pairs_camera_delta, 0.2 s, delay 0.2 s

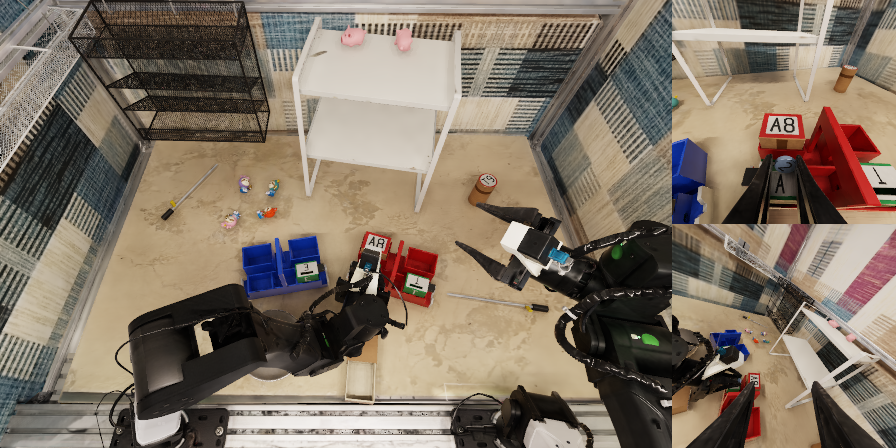R 200 5 494, -79 -46 40, 48 -88 -6, 59. L 74 87 717, 30 -64 71, 95 24 -19, 21. Camera 744, -1 -52 -86

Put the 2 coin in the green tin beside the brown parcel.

R: position x=+0 y=+0 z=+0 rotation rx=+0.0 ry=-0.1 rz=-0.1 grip=+1 | L: position x=-1 y=+2 z=+8 rotation rx=-0.5 ry=-0.9 rz=+0.5 grip=-6
